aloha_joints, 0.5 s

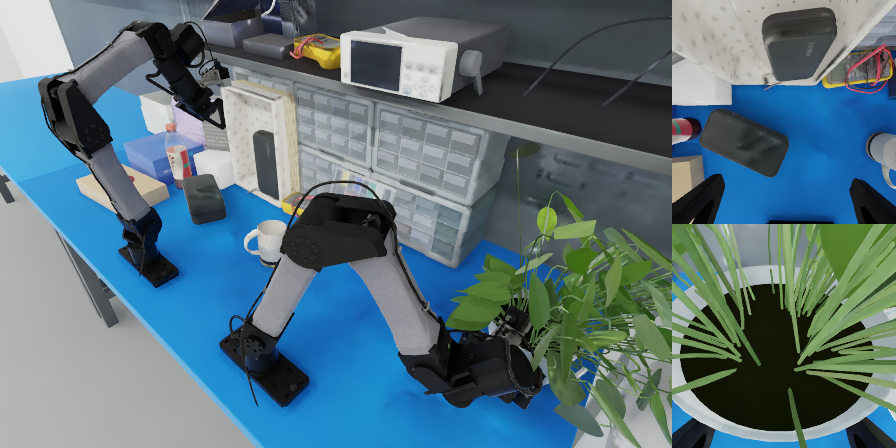R joints -69 114 54 23 -51 -35, 285 -594 73, 91 -18 -37, -18 -98 4, 92. L joints 11 77 99 -84 7 12, 281 267 310, 46 -2 -89, -4 -100 1, 92. Camera -250 -639 663, 62 54 -57, 66 -75 0
[0.199, 1.352, 1.727, -1.466, 0.124, 0.203, 1.00, -1.202, 1.985, 0.934, 0.393, -0.898, -0.611, 1.00]

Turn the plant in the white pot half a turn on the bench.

[0.198, 1.352, 1.727, -1.466, 0.124, 0.203, 1.00, -1.121, 2.075, 1.156, 0.093, -1.006, -0.779, 1.00]
